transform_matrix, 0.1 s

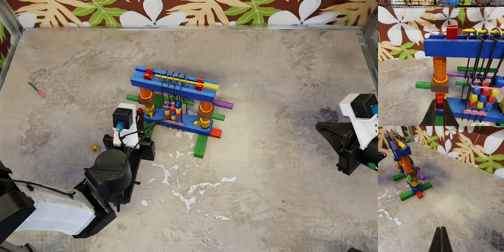R 277 -265 186, 69 60 -41, 66 -75 0, 0. L 331 117 138, 98 -13 -11, -14 -99 -1, 9. Camera -6 -5 720, 48 1 -88, 1 -100 -1
right matrix: 0.310 0.659 0.686 0.277 0.270 -0.752 0.601 -0.265 0.912 -0.001 -0.411 0.186; gripper: 0.000
left matrix: 0.107 -0.137 0.985 0.331 -0.026 -0.991 -0.135 0.117 0.994 -0.011 -0.110 0.138; gripper: 0.009

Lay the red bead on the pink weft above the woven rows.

right matrix: 0.310 0.659 0.685 0.277 0.269 -0.752 0.602 -0.265 0.912 -0.002 -0.411 0.185
left matrix: 0.044 -0.235 0.971 0.312 0.000 -0.972 -0.235 0.088 0.999 0.011 -0.043 0.153; gripper: 0.000
